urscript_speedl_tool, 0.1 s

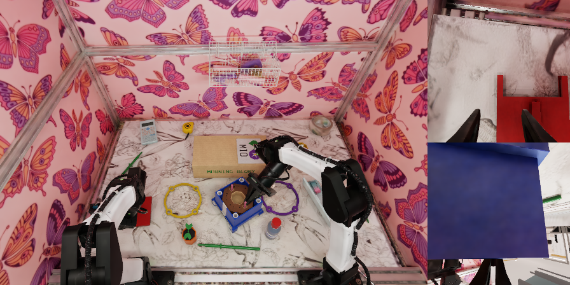R 109 768 364, -60 64 -48, 62 0 -78, 6. L -342 818 315, -50 86 -5, -11 -1 99, 48. Camera 880, -1 77 64, 100 1 0

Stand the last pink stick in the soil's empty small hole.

speedl(in_tool([-0.006, 0.000, 0.005, 0.00, 0.00, 0.00]), a=5) # right
rq_move(255) # right
speedl(in_tool([0.000, 0.000, 0.000, 0.00, 0.00, 0.00]), a=5) # left
rq_move(126) # left
